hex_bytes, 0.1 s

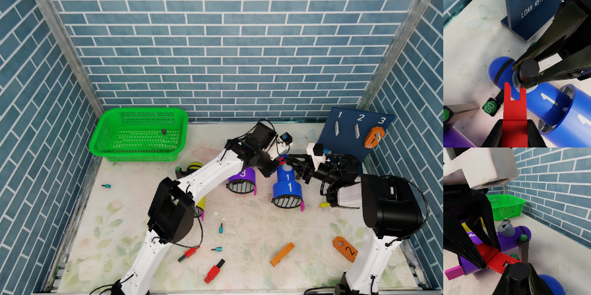R 241 739 541, -86 1 51, 51 0 86, 18. L 182 745 522, 57 75 34, 51 0 -86, 23. Camera 886, 0 78 63, 100 0 0

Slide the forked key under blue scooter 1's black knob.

800800800800800800FFF8118148167F47FF802FFF
